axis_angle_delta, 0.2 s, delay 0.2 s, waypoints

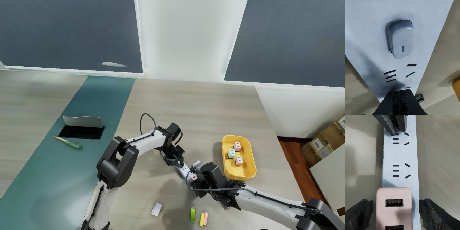R 247 -72 56, 48 41 -77, 65 -76 0, 44. L 325 -5 42, -19 -54 -82, 61 -72 33, 0. Camera -80 39 838, 69 2 -73, 7 -100 3

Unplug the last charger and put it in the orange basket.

right position: 0.8 0.8 2.8; rotation: -0.46 0.05 0.89 0.4; gripper: 0.0
left position: -0.4 1.7 -2.4; rotation: 0.99 0.13 0.09 5.5
